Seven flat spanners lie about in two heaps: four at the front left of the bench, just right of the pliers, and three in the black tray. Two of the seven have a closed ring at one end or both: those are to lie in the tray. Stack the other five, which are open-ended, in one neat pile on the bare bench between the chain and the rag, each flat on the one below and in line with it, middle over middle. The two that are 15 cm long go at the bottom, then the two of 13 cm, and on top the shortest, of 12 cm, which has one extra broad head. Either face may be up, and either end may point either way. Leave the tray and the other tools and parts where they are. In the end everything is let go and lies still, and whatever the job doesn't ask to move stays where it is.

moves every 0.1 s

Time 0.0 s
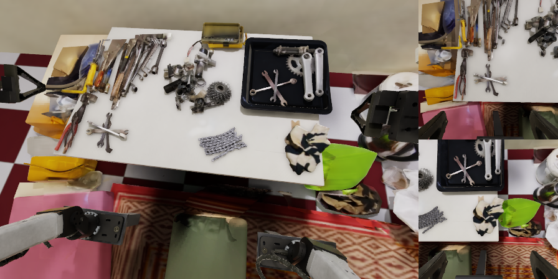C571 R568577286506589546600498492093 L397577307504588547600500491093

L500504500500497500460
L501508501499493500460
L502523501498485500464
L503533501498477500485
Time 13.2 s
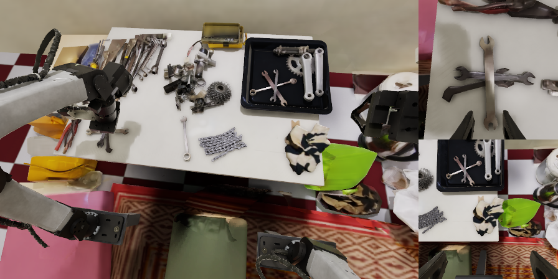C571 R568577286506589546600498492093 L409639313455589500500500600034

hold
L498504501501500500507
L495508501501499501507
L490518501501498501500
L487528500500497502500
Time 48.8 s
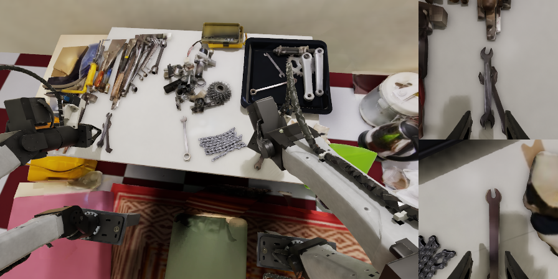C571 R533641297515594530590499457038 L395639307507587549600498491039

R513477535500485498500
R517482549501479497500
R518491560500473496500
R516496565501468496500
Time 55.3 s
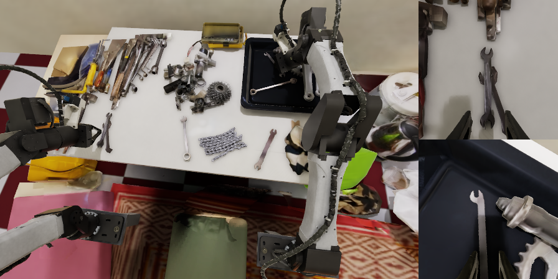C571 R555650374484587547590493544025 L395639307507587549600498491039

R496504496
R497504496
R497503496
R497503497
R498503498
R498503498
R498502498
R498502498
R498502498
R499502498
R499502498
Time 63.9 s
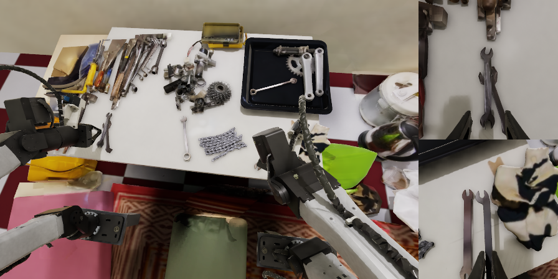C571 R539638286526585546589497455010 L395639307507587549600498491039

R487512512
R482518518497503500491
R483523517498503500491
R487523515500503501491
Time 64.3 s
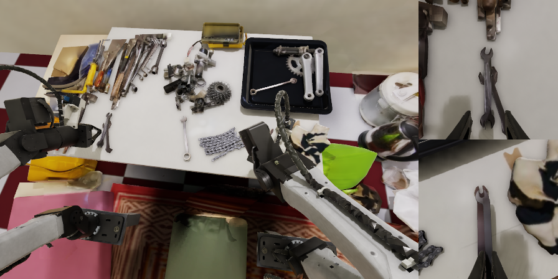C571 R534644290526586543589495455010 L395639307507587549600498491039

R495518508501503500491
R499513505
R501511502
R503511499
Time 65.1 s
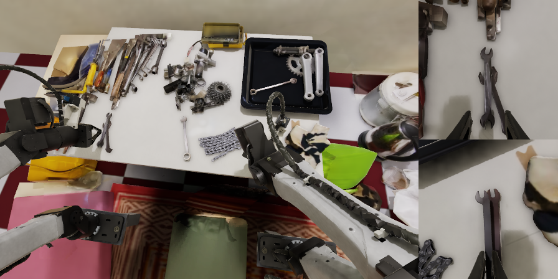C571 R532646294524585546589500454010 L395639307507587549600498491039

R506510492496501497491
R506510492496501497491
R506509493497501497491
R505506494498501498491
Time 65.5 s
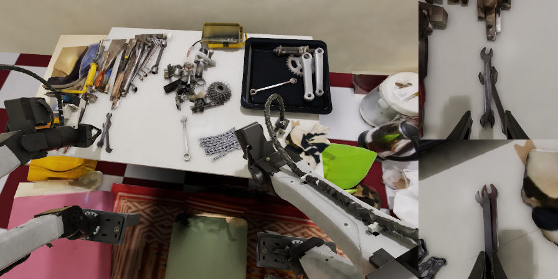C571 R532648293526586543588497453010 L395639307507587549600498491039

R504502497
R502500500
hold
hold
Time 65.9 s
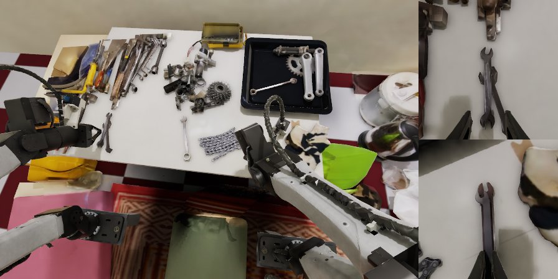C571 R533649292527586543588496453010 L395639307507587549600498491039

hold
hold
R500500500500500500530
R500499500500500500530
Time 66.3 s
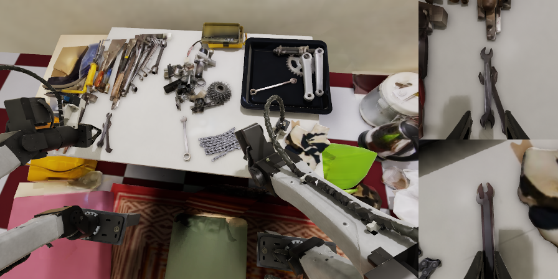C571 R533649292527586543588496453027 L395639307507587549600498491039

R500499500500500500523
hold
R500493500
R500487500
R499479500
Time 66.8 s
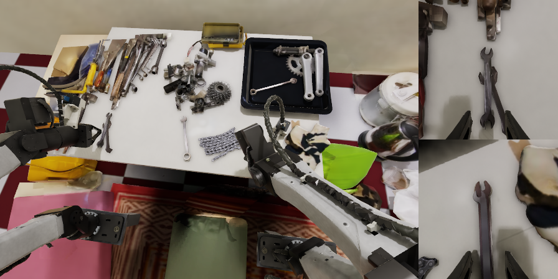C571 R533649291528587542588495453038 L395639307507587549600498491039

R497470503
R483468506501496502500
R471471505499492502500
R451482505496486502500
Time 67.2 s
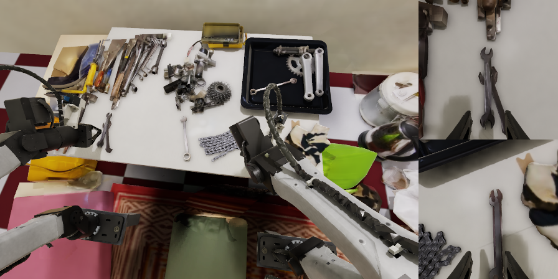C571 R528640294524586545590497457038 L395639307507587549600498491039

R437491505494482502500
R426502505491479502500
R421505505490478503500
R419504506490477503500
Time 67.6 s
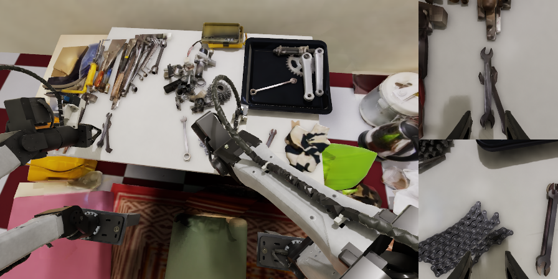C571 R505640297515589544597495477038 L395639307507587549600498491039

R418503506490476503500
R421504504490476502500
R426504502490476501500
R440504500491480500500
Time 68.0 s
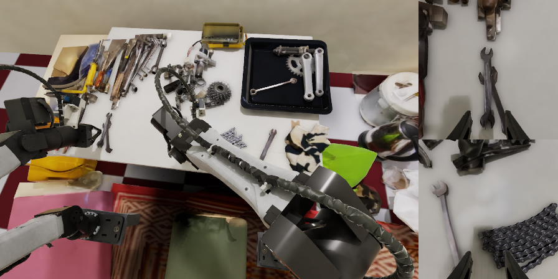C571 R480641300503592540600496499038 L395639307507587549600498491039

R452504498491483500500
R468503496492487500500
R478503495493489499500
R487502494495492499500
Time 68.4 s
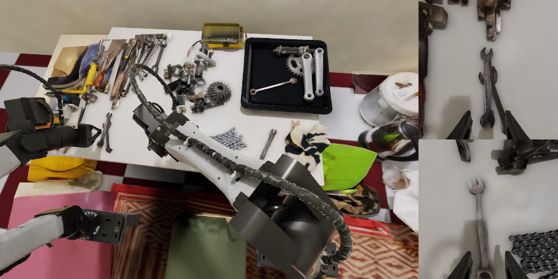C571 R470641301500593536599496510038 L395639307507587549600498491039

R492501494496494500500
R494501494497496500500
R494501495497497501500
R494500495497497501500
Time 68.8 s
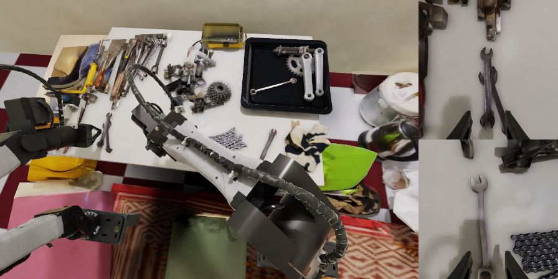C571 R470642300500594535599496512038 L395639307507587549600498491039

R494500496497497501500
R495500497498497501500
R496501498
R498501498
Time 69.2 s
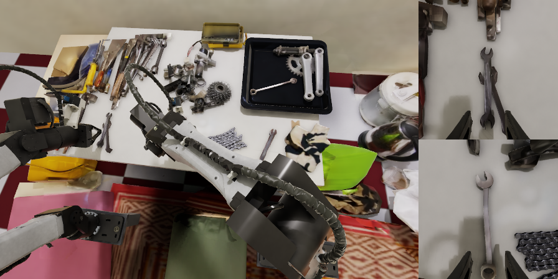C571 R469641299498594533599497514038 L395639307507587549600498491039

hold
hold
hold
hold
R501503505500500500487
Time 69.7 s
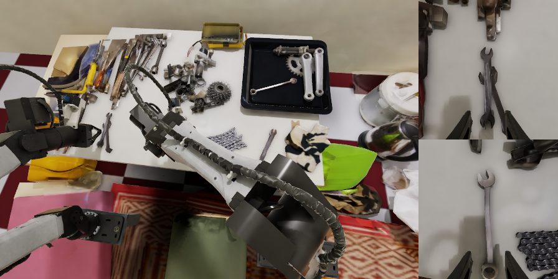C571 R469642299498595533599497515036 L395639307507587549600498491039

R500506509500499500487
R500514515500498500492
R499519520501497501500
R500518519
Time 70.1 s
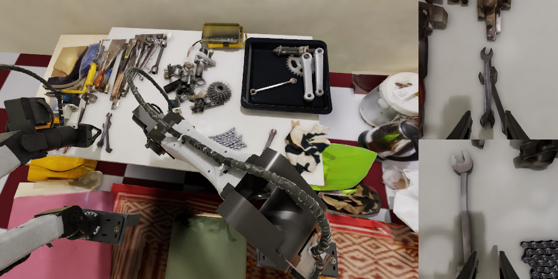C571 R468647301499595531598495518026 L395639307507587549600498491039

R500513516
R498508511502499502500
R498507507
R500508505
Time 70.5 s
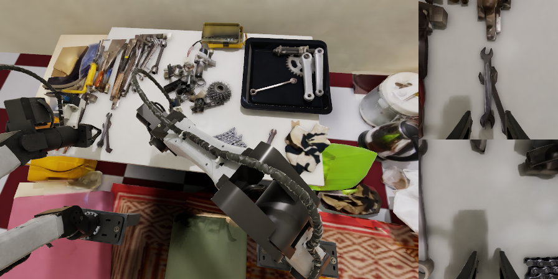C571 R468650303498595532598496519026 L395639307507587549600498491039

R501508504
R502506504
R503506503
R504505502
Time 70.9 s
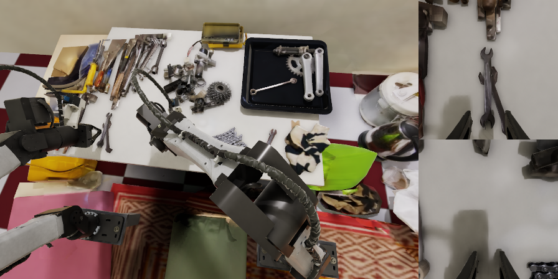C571 R467650304497594533598497520026 L395639307507587549600498491039

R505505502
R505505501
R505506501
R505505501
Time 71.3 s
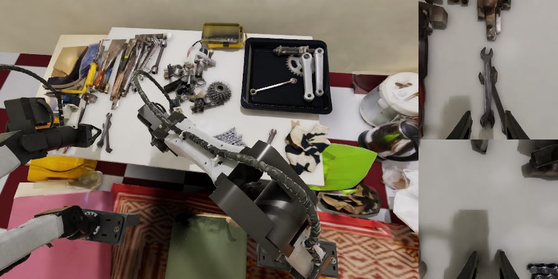C571 R468651304497595533598497520026 L395639307507587549600498491039

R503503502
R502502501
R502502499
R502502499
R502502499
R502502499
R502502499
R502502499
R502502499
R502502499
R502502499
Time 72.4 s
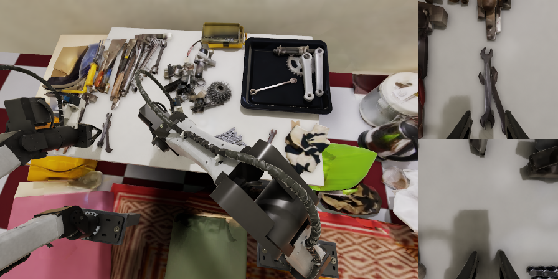C571 R468651305496594533598497519026 L395639307507587549600498491039

R502495499500500499513
R502489499500500499513
R501481498499500500508
R499473498
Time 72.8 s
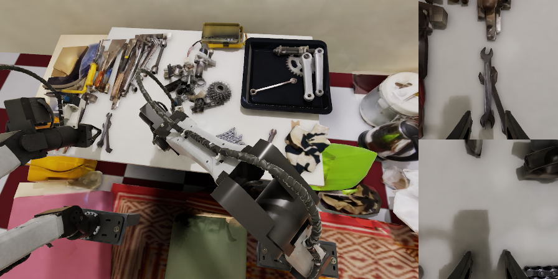C571 R469651305498595532598496519038 L395639307507587549600498491039

R489465501
R478457504
R457460510503500503500
R446473510
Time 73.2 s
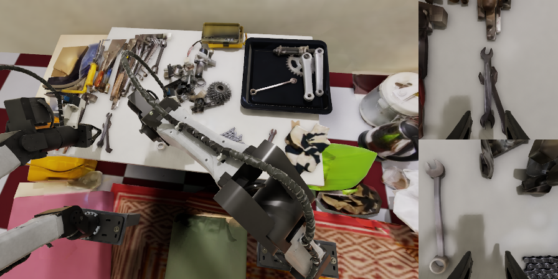C571 R462641309496594533598498518038 L395639307507587549600498490039

R448490503
R459498497
R476495496499502498500
R484489499500503499500
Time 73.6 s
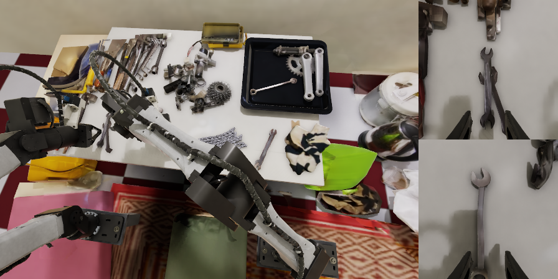C571 R449644310497595531598497520038 L395639307507587549600498490039

R492486499501503500500
R494486499
R496487497
R494487498503501501500
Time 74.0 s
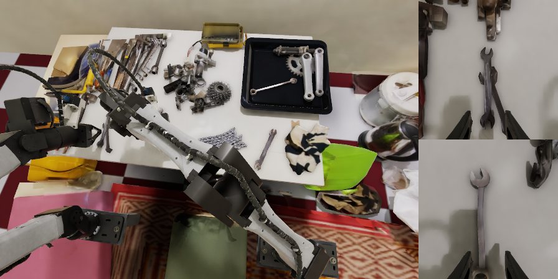C571 R449644309498595530598496518038 L395639307507587549600498490039

R493487499503500501500
R492487500504500501500
R493488500503500501500
R496493500
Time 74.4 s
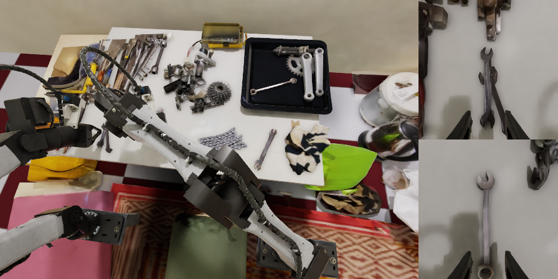C571 R447641309497595532598497518038 L395639307507587549600498490039

R500497500
hold
hold
hold
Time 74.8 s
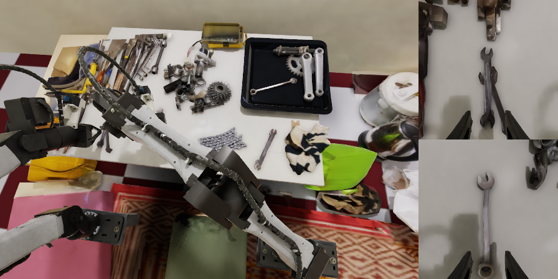C571 R447640309498595532598496518038 L395639307507587549600498490039

hold
hold
R499504505500500501487
R499507508500500501487
R498516514500500501493
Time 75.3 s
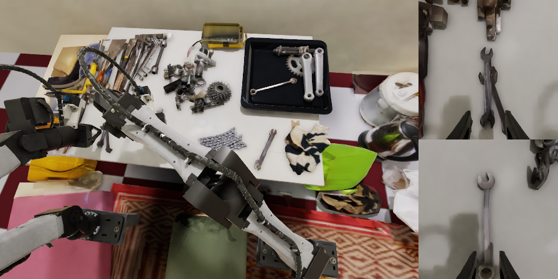C571 R447642309498595532598496518026 L395639307507587549600498490039

R496523517
R497522516
R498518512
R497510507
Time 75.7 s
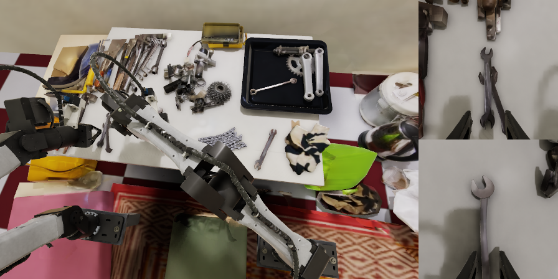C571 R447648313499595532599495516026 L395639307507587549600498490039

R496507504
R497509502
R499511501
R499508501
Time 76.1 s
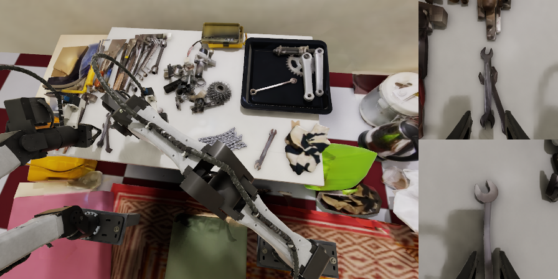C571 R446649314498594533599497516026 L395639307507587549600498490039

R500508500
R500507500
R501507500
R501506500
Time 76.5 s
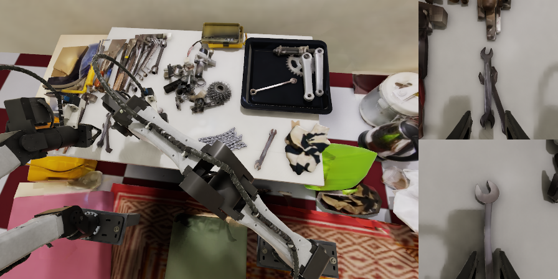C571 R446650314498594533599497516026 L395639307507587549600498490039

R501506500
R501505500
R500502500
hold
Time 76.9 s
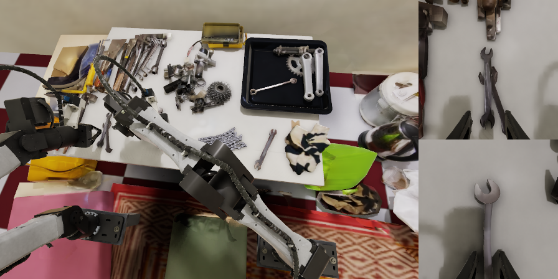C571 R446651314497594533598497518026 L395639307507587549600498490039

hold
hold
hold
R501501499499501500474
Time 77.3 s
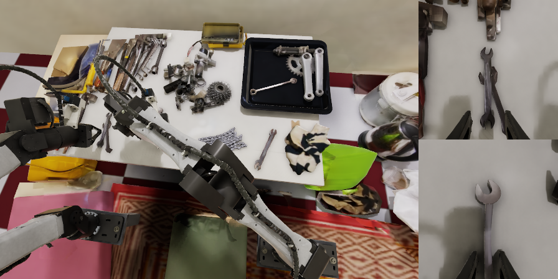C571 R446651314496594533598497518018 L395639307507587549600498490039

R501502499500501500474
R502501499500501499490
R503502499500501498492
R503501499500501498492
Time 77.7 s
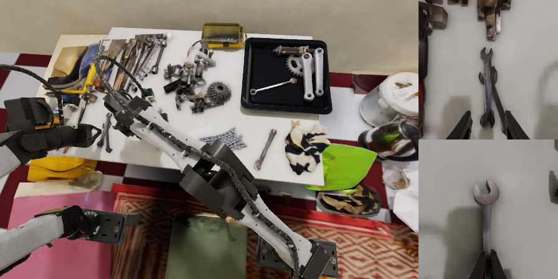C571 R445651314496594533598498518009 L395639307507587549600498490039

R503501499500501498492
R503501499
R503501499
R502501500
hold
R502493499
R502485499
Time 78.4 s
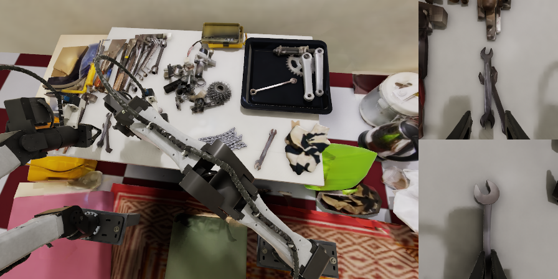C571 R446651314497594533598497517009 L395639307507587549600498490039

R501476498
R499467500
R499446500502500503492
R503430499502501504492
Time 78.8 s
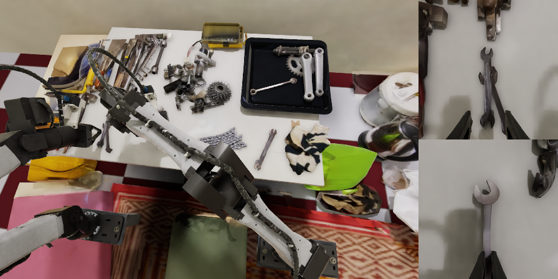C571 R448643313500595531598494517009 L395639307507587549600498490039

R518429498502506503492
R535438497501511502492
R560460496500519501492
R573463500502525503492
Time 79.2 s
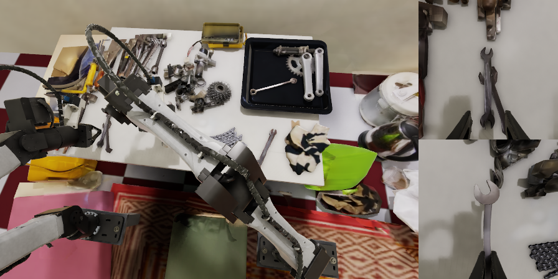C571 R461634310509596526599489506009 L395639307507587549600498490039

R576464505507529506492
R569464512512530510492
R566471512513530509492
R566476511512529508492
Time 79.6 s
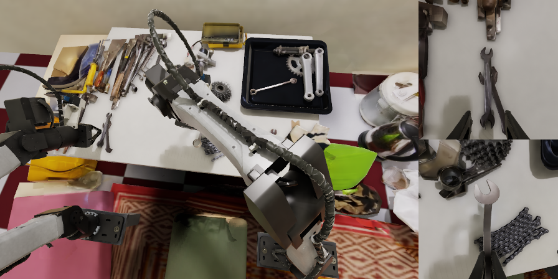C571 R488631310519596522596487475009 L395639307507587549600498490039

R566484516512530508492
R568490519512531507492
R567487529512533506492
R564482538512534505492
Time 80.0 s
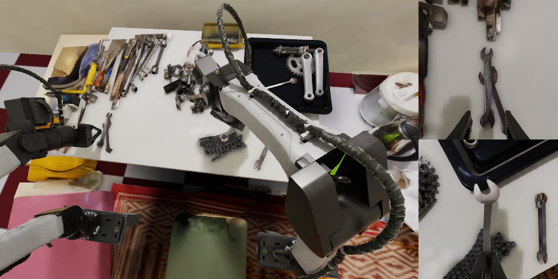C571 R513633314525595518582489444009 L395639307507587549600498490039

R560478547511534504492
R557478553510535502492
R557485552507535501492
R559491546504535500492
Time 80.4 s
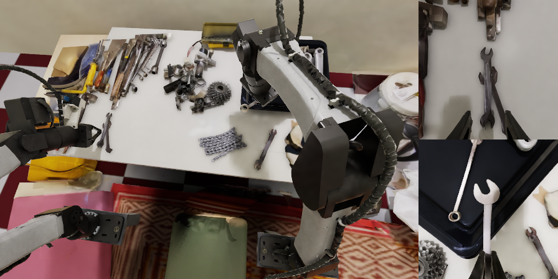C571 R533629333530594515555496417009 L395639307507587549600498490039

R553501536502531500492
R546509530501527499492
R530522518500519499492
R519530513501513499492
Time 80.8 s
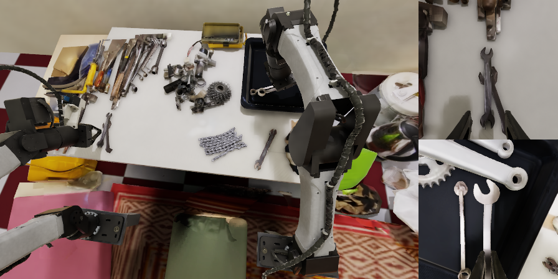C571 R549637344534594505530495405009 L395639307507587549600498490039

R506525506501507500492
R501517508504503500492
R500510510505501500492
R499506510506500500492
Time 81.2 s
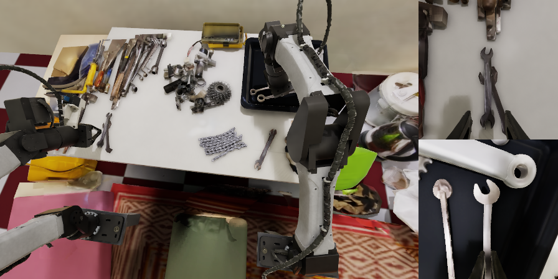C571 R550645344534594502526492404009 L395639307507587549600498490039

R499504511506500500492
R499504510505500500492
R499503510505500500492
R499505509505500500492
